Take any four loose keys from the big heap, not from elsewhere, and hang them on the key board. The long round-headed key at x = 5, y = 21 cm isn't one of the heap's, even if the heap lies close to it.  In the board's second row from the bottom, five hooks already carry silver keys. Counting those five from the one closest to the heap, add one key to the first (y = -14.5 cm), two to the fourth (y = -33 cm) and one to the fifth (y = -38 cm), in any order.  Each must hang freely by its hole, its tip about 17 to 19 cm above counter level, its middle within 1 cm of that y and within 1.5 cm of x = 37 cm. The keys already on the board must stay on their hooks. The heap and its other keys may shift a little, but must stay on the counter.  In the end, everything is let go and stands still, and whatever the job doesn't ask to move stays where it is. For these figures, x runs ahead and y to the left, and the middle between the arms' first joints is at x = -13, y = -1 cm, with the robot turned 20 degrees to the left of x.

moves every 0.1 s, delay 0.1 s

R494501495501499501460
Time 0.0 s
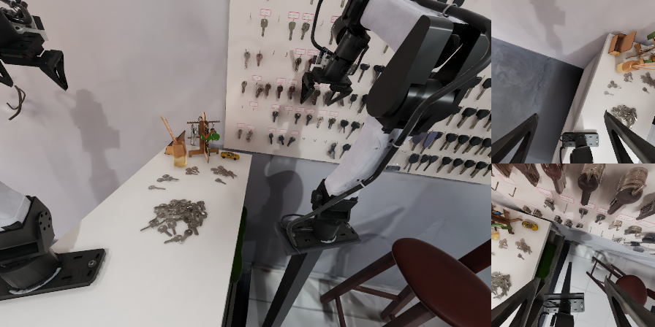C532 R557526399490589543598502519092 L383527358490590543597500523092

R489502489501497501460
R472504476503494503460
R458502466507491505464
R444506456509489507476
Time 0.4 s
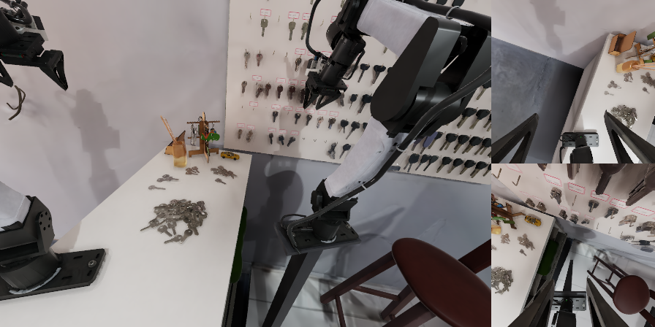C532 R551530394486590541597504524033 L383527358490590543597500523092

R439510453509489509493
R437518454506490510500
R439523458505493510500
R441529462504494509500
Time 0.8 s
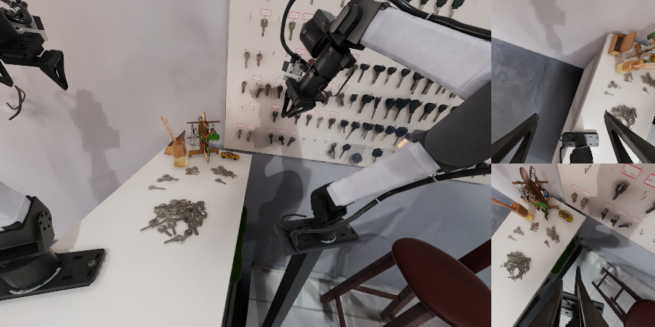C532 R528535377467584543588510547018 L383527358490590543597500523092

R443532465503496509500
R446536468503497510500
R447539470503496510500
R452545470503495510500
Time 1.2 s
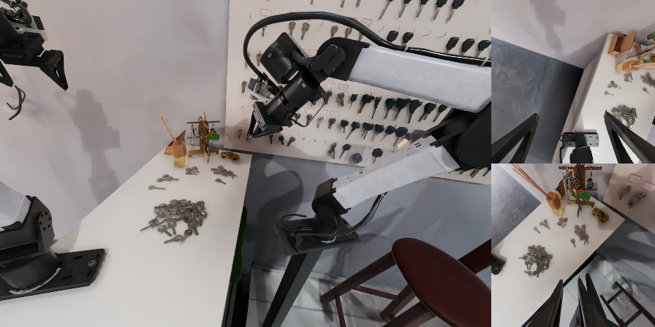C532 R504547363451578538576517562018 L383527358490590543597500523092

R453550471503494508500
R460559472502495505500
R465563473502496503500
R476561477
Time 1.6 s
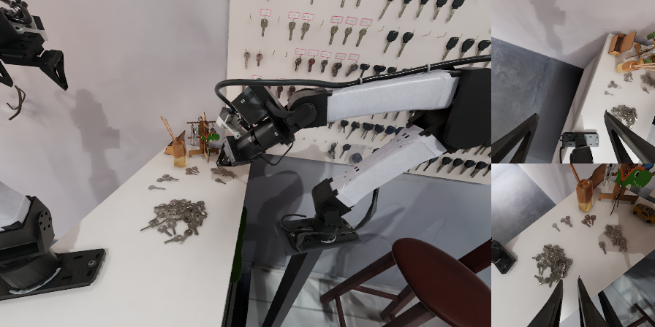C532 R486565351438571533566525571018 L383527358490590543597500523092

R483557480502501499500
R491546486502503499500
R495537490502504500500
R498523495502504500500
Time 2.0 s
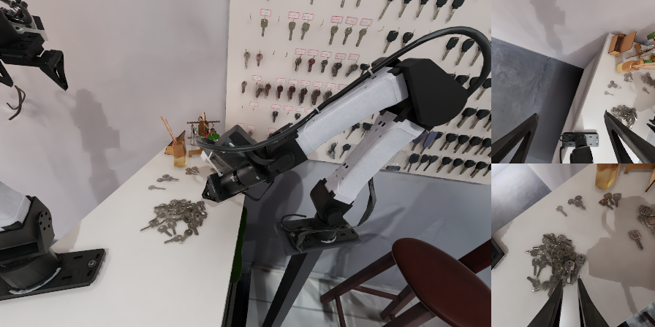C532 R480585343437571530563525574018 L383527358490590543597500523092

R500515498502504500500
R500505501502504501500
R499501502502503502500
R499498503502503502500
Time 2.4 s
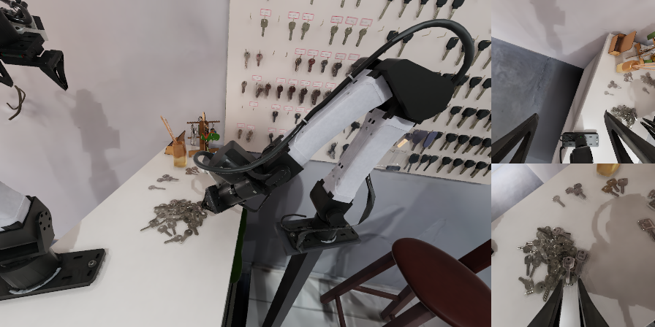C532 R480590341438572531564524573018 L383527358490590543597500523092

R499498503502502501500
R500498502502502501500
R500498502503502501500
R500499502
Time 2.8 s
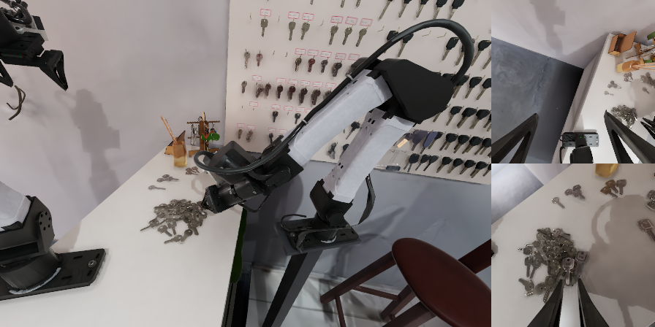C532 R480590342438571532565524572018 L383527358490590543597500523092

R500499502
hold
hold
hold
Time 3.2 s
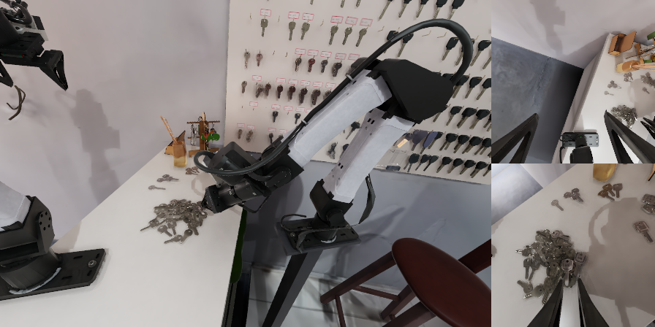C532 R480590342438570535566523572018 L383527358490590543597500523092

hold
R496503497
R492505496
R492507496
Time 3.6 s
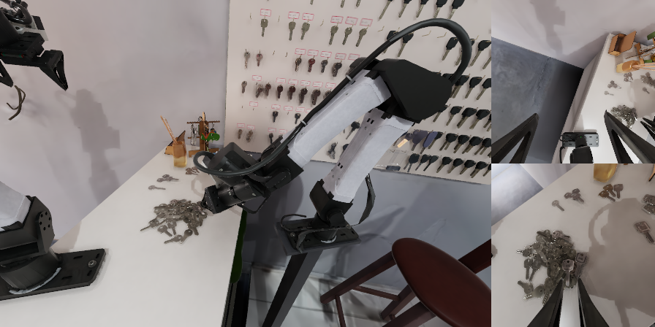C532 R479591342438570535566523572018 L383527358490590543597500523092

R492505497
R493503498
R494502498
R495503499
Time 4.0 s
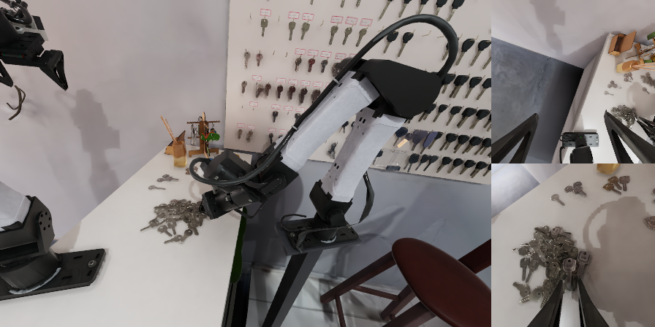C532 R478594341438570535566523572018 L383527358490590543597500523092

R496505499
R498503499
hold
hold
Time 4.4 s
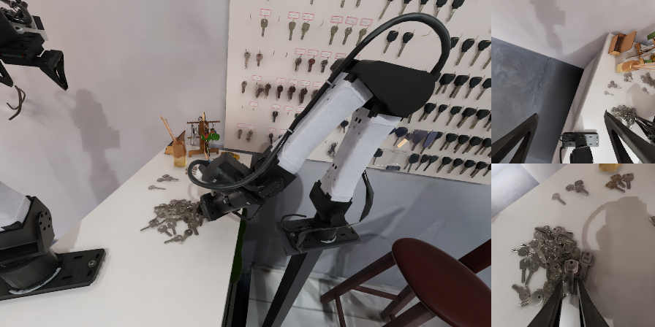C532 R477595340438570535566523572018 L383527358490590543597500523092

hold
R500502500
R500503500
R501505500
R501506500
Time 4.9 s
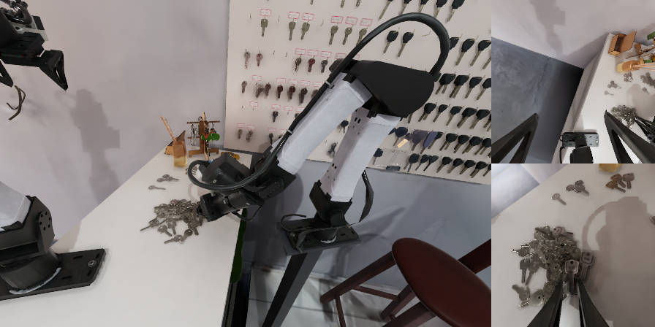C532 R477595340437570535566523572018 L383527358490590543597500523092

R500505500
R500504500
R500502500500500499495
R500501500499500500495
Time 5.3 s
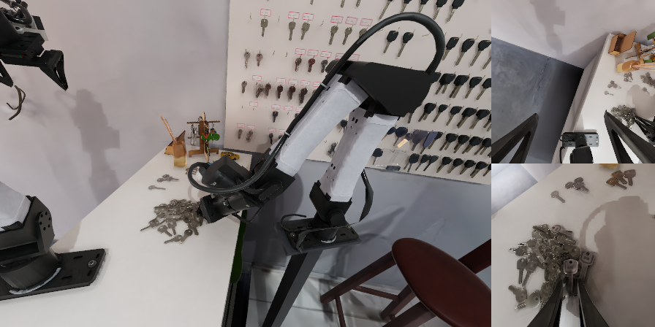C532 R477597340437570535566523572017 L383527358490590543597500523092

R500501500500500500493
R500501500500500500494
R500501500500499500495
R501500500500499500495
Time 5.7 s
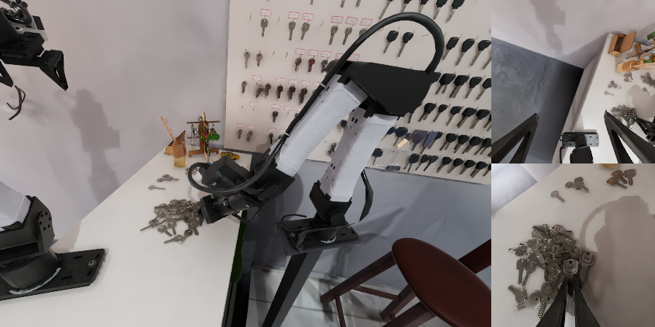C532 R477597340437570535566523572007 L383527358490590543597500523092

R501500500500500499495
R500500500499500499495
R500500500499500500495
R500500500500500500495
R498494499499500502506
R496488499499500504500
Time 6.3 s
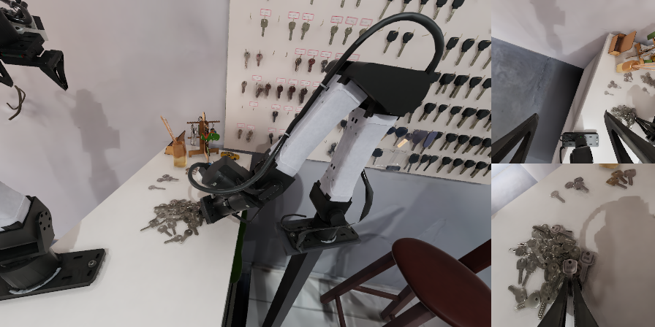C532 R477597340437570535566524572006 L383527358490590543597500523092

R494477499499500508500
R490466499499500512500
R491470499499500511500
R494481499499500507500
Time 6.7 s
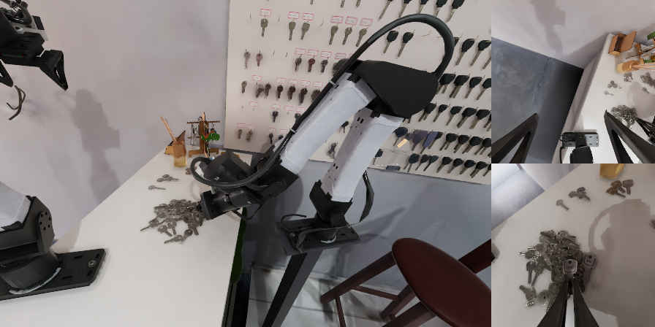C532 R476592340433566534564528571006 L383527358490590543597500523092

R497490499499500503500
R497492499499499503500
R496491499499499504500
R495490499499499504500
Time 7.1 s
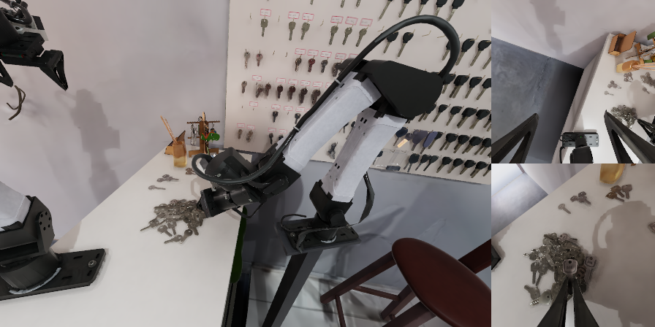C532 R476590340433565534564529571006 L383527358490590543597500523092

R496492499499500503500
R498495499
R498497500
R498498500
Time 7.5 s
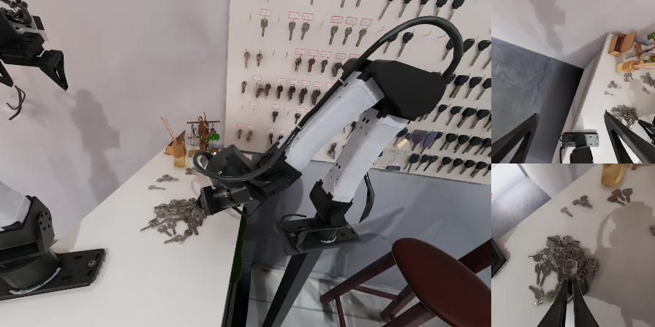C532 R475589340431564534563530571006 L383527358490590543597500523092

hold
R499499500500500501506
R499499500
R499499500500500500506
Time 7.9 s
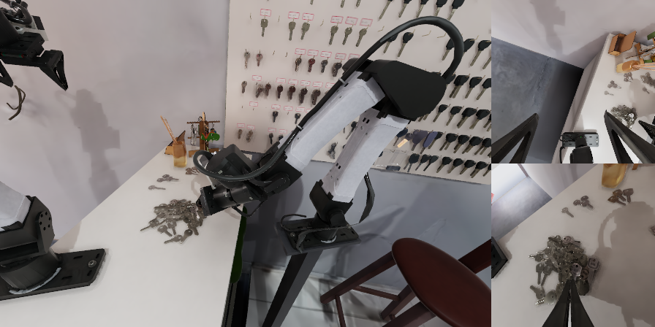C532 R475588340430564533563531572000 L383527358490590543597500523092

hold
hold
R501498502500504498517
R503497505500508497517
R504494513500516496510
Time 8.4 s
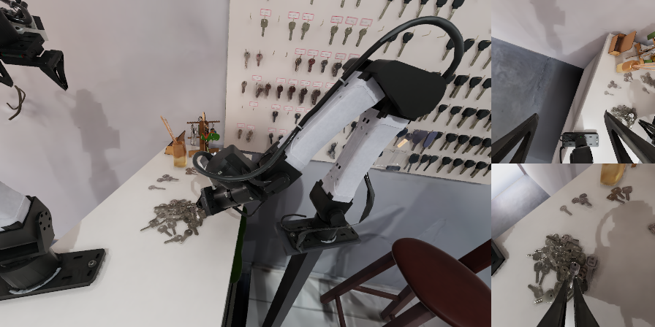C532 R476590340433566534565529571011 L383527358490590543597500523092

R504492518501522496500
R503496518501521498500
R502503515501518500500
R503507511502512499500
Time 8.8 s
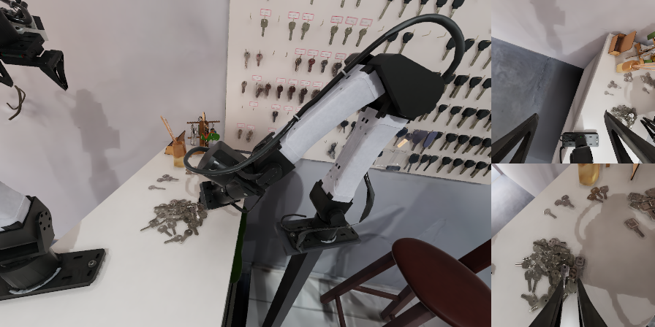C532 R478589344444570543577526558016 L383527358490590543597500523092

R502507509502508499500
R500503507503505500500
R499502506503503500500
R499501505503503499500
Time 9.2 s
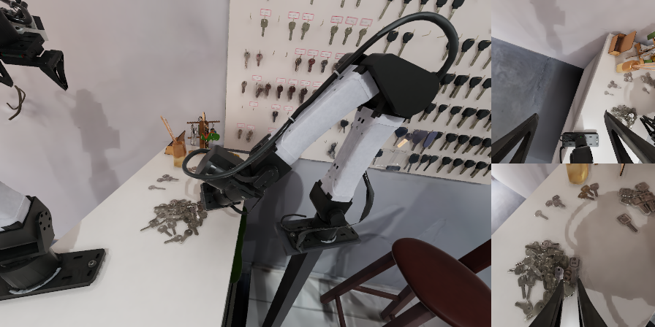C532 R479590345447571546581526553016 L383527358490590543597500523092

R500502505503502499500
R500502505503502499500
R501502505503502498500
R500502504503502499500
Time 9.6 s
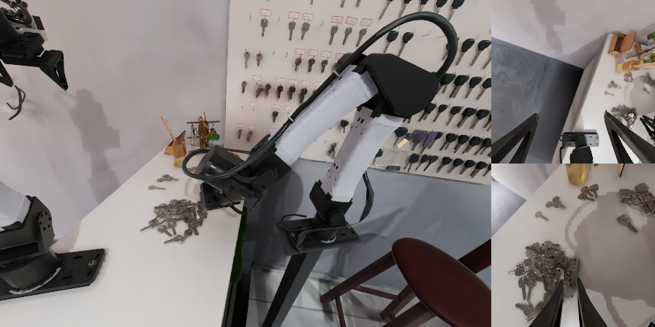C532 R479590345447570547581526553016 L383527358490590543597500523092

R499500503
R499499502
R498498501
R498498500
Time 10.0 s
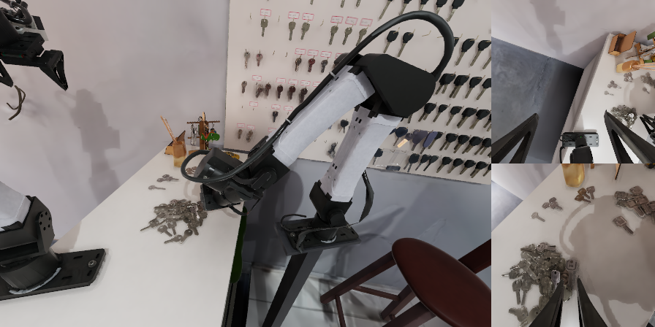C532 R479591346448570550582523552016 L383527358490590543597500523092

hold
hold
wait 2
R499504499
R498508499
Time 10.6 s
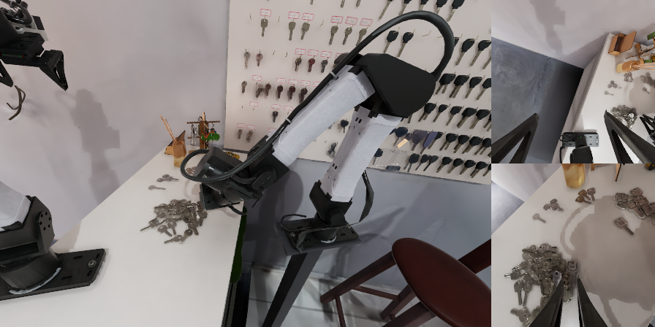C532 R479590346448569550582524552016 L383527358490590543597500523092

R500509500
R502510500
R502511499
R503513499
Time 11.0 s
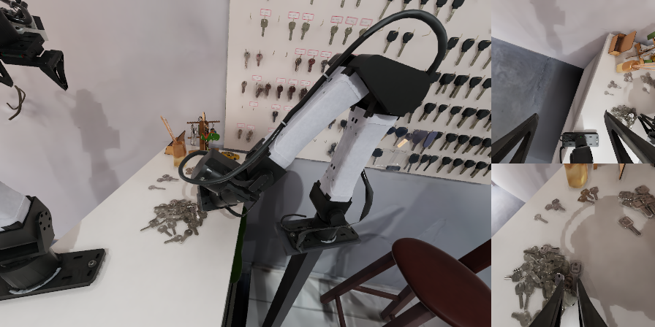C532 R477592346447569550581526552016 L383527358490590543597500523092

R505513499
R506513499
R507511499
R508510499500500497500
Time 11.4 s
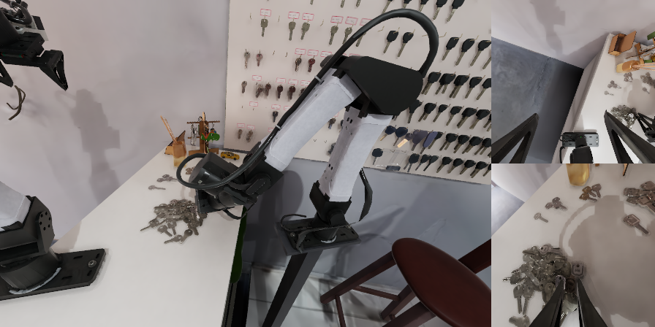C532 R476594346446568550581526552016 L383527358490590543597500523092

R509509499500500497500
R509508499500500497500
R509508499500500497500
R509508499500499497500
R509508499500499497500
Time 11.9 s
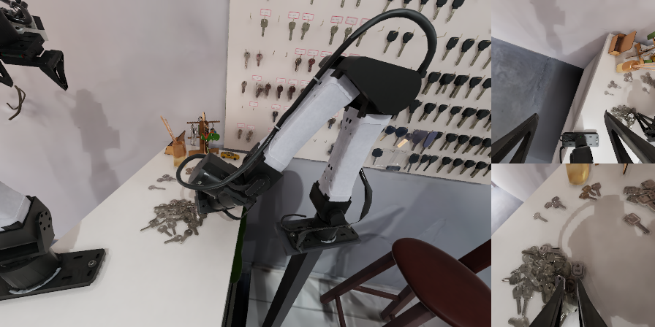C532 R476594346447568550582526552016 L383527358490590543597500523092

R507507499
R503503499
R501502499
hold
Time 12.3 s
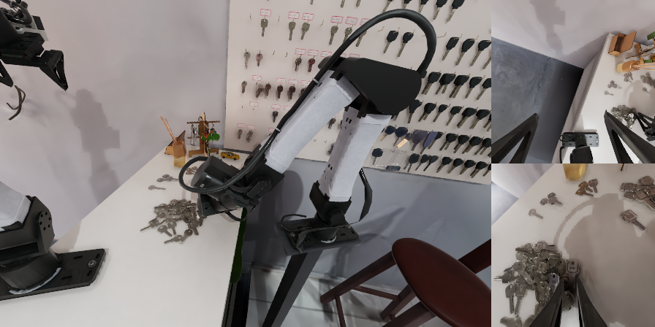C532 R478596346448569550582525552016 L383527358490590543597500523092

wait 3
R500502499
R501503499
R501504499
R500504499
R499503499
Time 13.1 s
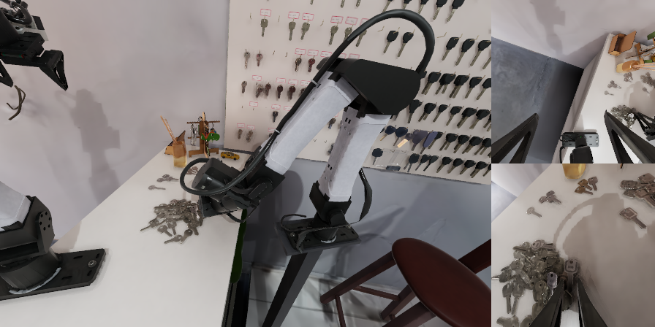C532 R478597346448569550582524552016 L383527358490590543597500523092

R499503499
R500502499500500500495
R500502499500500499495
R501502500500500499494
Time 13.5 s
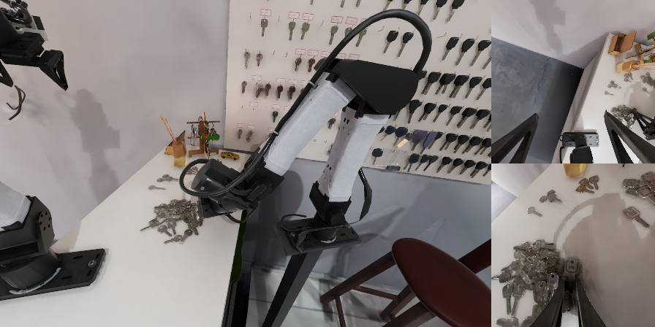C532 R477597346447569549582525552013 L383527358490590543597500523092

R501502500500500499495
R501502500500500499495
R501502500500500499495
R501502500500501499495
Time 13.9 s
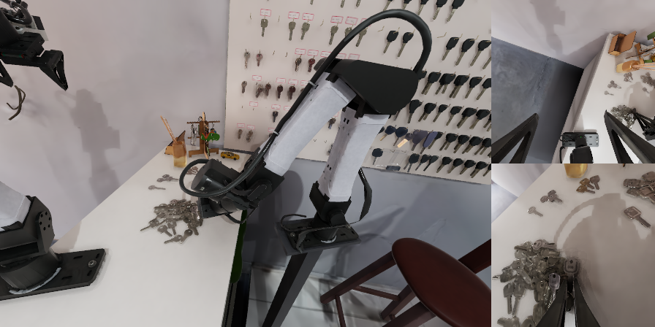C532 R477597346447569549582525552007 L383527358490590543597500523092

R501502500500501499495
R499495500499500501506
R497489500499500503500
R493478499498500508500
